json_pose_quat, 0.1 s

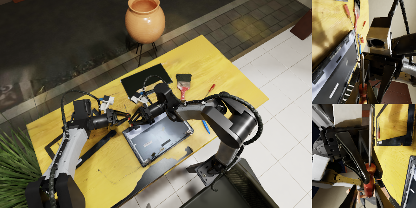R 344 -50 143, 9 99 -14, -3 -13 -99, 29. L 381 -47 138, -25 -93 -27, -8 -26 96, 12. Camera 117 -23 792, 34 -22 -91, -54 -84 0
{"right": {"position": [0.344, -0.050, 0.143], "rotation": [0.656, -0.753, 0.040, -0.025], "gripper": 0.029}, "left": {"position": [0.381, -0.047, 0.138], "rotation": [0.601, 0.788, -0.107, -0.077], "gripper": 0.012}}

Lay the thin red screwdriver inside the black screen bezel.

{"right": {"position": [0.343, -0.059, 0.144], "rotation": [0.656, -0.753, 0.039, -0.027], "gripper": 0.030}, "left": {"position": [0.384, -0.039, 0.143], "rotation": [0.603, 0.787, -0.108, -0.077], "gripper": 0.000}}
